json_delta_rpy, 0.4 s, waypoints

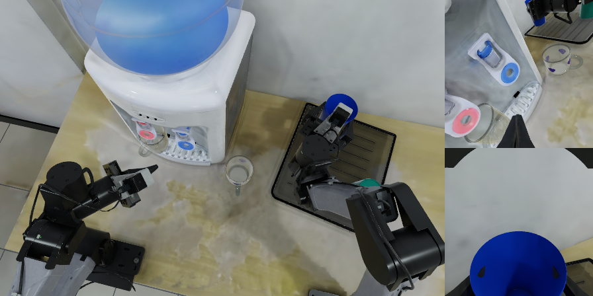R 459 -195 132, 92 -40 -4, -40 -92 -3, 75. L 206 213 163, 71 -60 -36, -70 -56 -44, 0. Camera 58 14 806, 34 8 -94, 22 -97 0

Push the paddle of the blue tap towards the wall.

{"right": {"position": {"x": 1.2, "y": 3.0, "z": -27.4}, "rotation": {"roll": -0.6, "pitch": 0.8, "yaw": 1.3}, "grip": 0.58}, "left": {"position": {"x": 0.8, "y": -0.2, "z": 2.9}, "rotation": {"roll": 0.0, "pitch": -0.5, "yaw": -0.2}}}
